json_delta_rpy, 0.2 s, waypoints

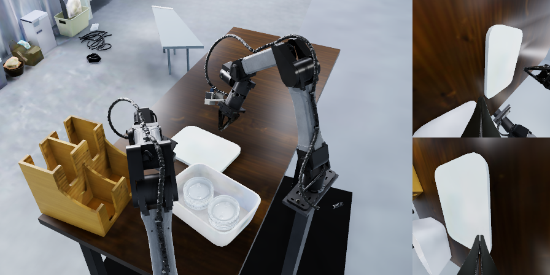R 373 -325 57, 14 48 -86, 1 -87 -49, 3. L 377 -78 77, 6 -59 -81, 5 -81 59, 0. Camera -280 537 939, 49 -58 -65, -77 -64 0

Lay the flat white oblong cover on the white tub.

{"right": {"position": {"x": 10.8, "y": -4.5, "z": 7.3}, "rotation": {"roll": 4.9, "pitch": -1.1, "yaw": 2.0}}, "left": {"position": {"x": 4.6, "y": -21.4, "z": -11.5}, "rotation": {"roll": -2.1, "pitch": 0.9, "yaw": -0.1}}}
